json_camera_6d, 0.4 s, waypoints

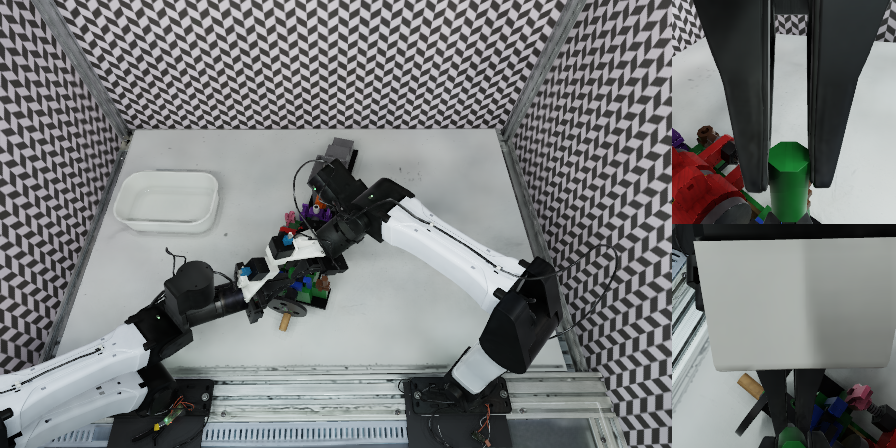R -76 84 729, -68 55 48, -41 -83 38, 12. L -95 109 762, 87 -23 44, 41 82 -39, 5. Camera 880, 1 -52 -85
{"right": {"position": [-0.076, 0.084, 0.729], "rotation": [-0.612, -0.064, -0.788, -0.405, -0.831, 0.382], "gripper": 0.012}, "left": {"position": [-0.095, 0.109, 0.762], "rotation": [0.277, -0.522, -0.807, 0.414, 0.822, -0.390], "gripper": 0.005}}

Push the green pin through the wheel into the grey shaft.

{"right": {"position": [-0.076, 0.084, 0.729], "rotation": [-0.613, -0.065, -0.788, -0.405, -0.830, 0.383], "gripper": 0.000}, "left": {"position": [-0.095, 0.110, 0.761], "rotation": [0.271, -0.521, -0.810, 0.414, 0.822, -0.390], "gripper": 0.036}}
